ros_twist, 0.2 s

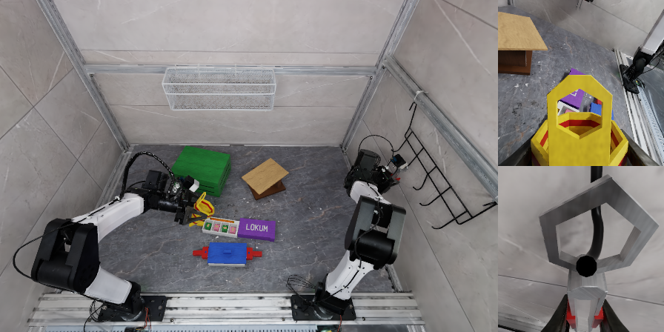R 376 -600 201, 18 -95 -27, -98 -19 -1, 24. L 273 93 163, 0 -94 -34, -93 -13 35, 67. Camera -138 -54 877, 65 -1 -76, -1 -100 1

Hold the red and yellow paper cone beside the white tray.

right_twist: {linear: {x: -0.002, y: 0.001, z: -0.001}, angular: {x: 0.00, y: 0.01, z: -0.01}}
right_gripper: {position: 0.020}
left_twist: {linear: {x: 0.000, y: 0.000, z: 0.000}, angular: {x: 0.00, y: 0.00, z: 0.00}}
left_gripper: {position: 0.060}
